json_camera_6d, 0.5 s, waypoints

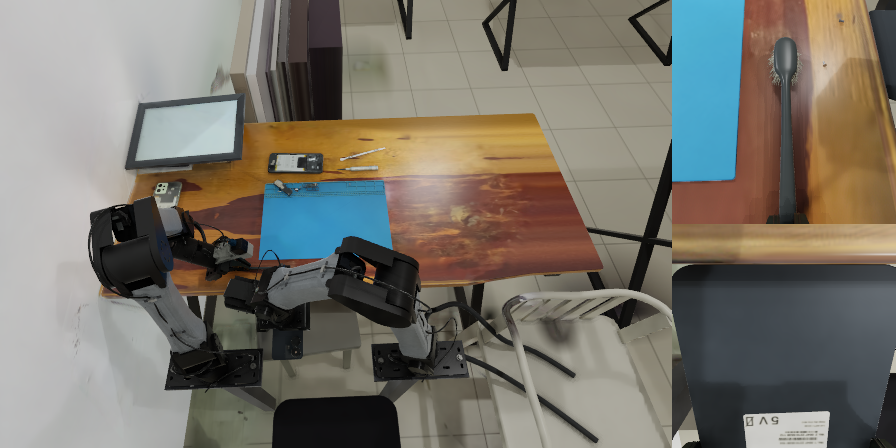R -118 235 903, 2 42 91, 100 -4 0, 73. L -232 111 956, 74 33 59, 1 87 -50, 8. Camera 890, -1 -52 -85
{"right": {"position": [-0.118, 0.235, 0.903], "rotation": [-0.037, -0.906, 0.422, 0.999, -0.040, 0.002], "gripper": 0.073}, "left": {"position": [-0.232, 0.111, 0.956], "rotation": [0.677, -0.372, -0.635, 0.009, 0.867, -0.498], "gripper": 0.008}}

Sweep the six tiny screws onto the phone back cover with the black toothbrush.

{"right": {"position": [-0.120, 0.232, 0.904], "rotation": [-0.033, -0.910, 0.414, 0.999, -0.036, 0.001], "gripper": 0.067}, "left": {"position": [-0.229, 0.181, 0.923], "rotation": [0.695, -0.438, -0.570, 0.106, 0.847, -0.522], "gripper": 0.001}}
